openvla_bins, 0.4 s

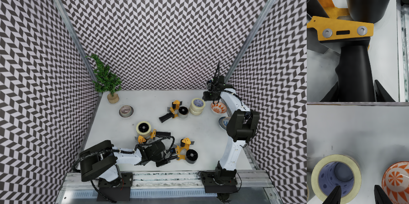R 407 -30 958, -2 18 98, 100 -5 3, 49. L 92 359 806, 68 38 63, 15 77 -62, 47. Camera 881, -1 -63 -78

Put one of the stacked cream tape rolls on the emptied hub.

128 132 134 128 128 128 123 128 128 128 128 128 128 99
